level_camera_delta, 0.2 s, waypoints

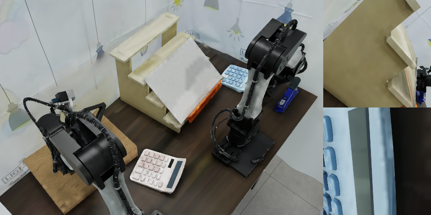R 350 853 802, -35 81 47, 66 57 -49, 41. L -190 717 588, 55 3 83, 57 -75 -35, 14. Camera 881, 0 77 63, 100 0 0

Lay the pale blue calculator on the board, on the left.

R499499504501499499501 L500500500500500500501
